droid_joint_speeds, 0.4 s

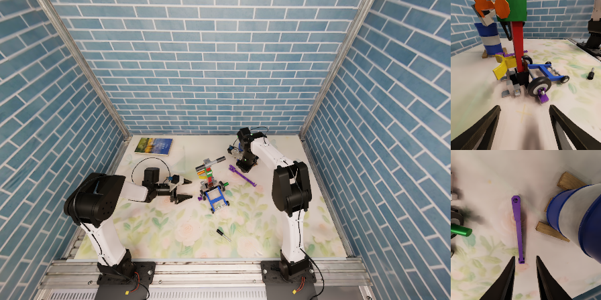R joints 18 123 105 -65 1 -33, 424 -170 79, 11 3 -99, 77 -64 7, 32. L joints -7 113 40 26 67 44, 325 104 46, 14 -95 -27, -99 -15 -1, 73. Camera -53 -58 801, 64 -1 -77, -1 -100 1

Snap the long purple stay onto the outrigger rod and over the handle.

[0.00, -0.01, -0.02, 0.01, 0.00, -0.01, 0.65, 0.00, 0.01, 0.01, -0.02, 0.01, 0.01, 0.18]
